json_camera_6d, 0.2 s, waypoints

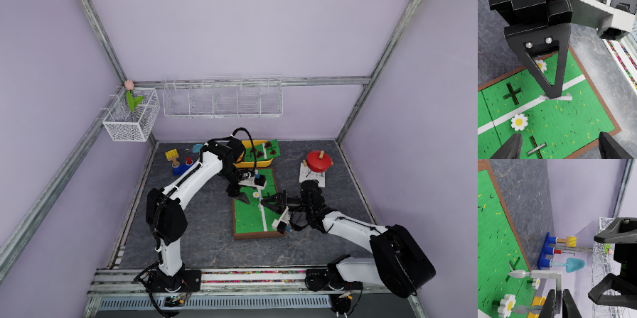R 98 174 779, -96 1 27, -20 -69 -70, 5. L 46 137 758, 58 68 45, -40 72 -57, 66. Camera 877, -1 -64 -77
{"right": {"position": [0.098, 0.174, 0.779], "rotation": [-0.184, 0.728, -0.661, -0.205, -0.686, -0.698], "gripper": 0.005}, "left": {"position": [0.046, 0.137, 0.758], "rotation": [0.709, -0.151, -0.689, -0.402, 0.717, -0.570], "gripper": 0.066}}

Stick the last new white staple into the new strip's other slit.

{"right": {"position": [0.093, 0.178, 0.772], "rotation": [-0.140, 0.716, -0.684, -0.195, -0.697, -0.690], "gripper": 0.000}, "left": {"position": [0.048, 0.139, 0.755], "rotation": [0.693, -0.167, -0.701, -0.409, 0.709, -0.574], "gripper": 0.068}}
